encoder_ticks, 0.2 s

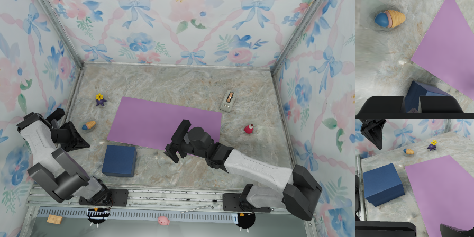R joints 56 73 43 3 -8 0, 192 25 142, 37 81 -46, 89 -45 -7, 74. L joints 45 82 62 -73 32 17, 184 377 126, 35 -40 -85, 38 -76 52, 0. Camera -125 0 976, 47 0 -88, 4 -100 2
2690,2883,2534,2082,1959,2048,74,2564,2981,2754,1222,2412,2241,0

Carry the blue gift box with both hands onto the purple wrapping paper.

2730,2984,2509,2226,1910,2017,74,2593,3043,2705,1214,2427,2275,0
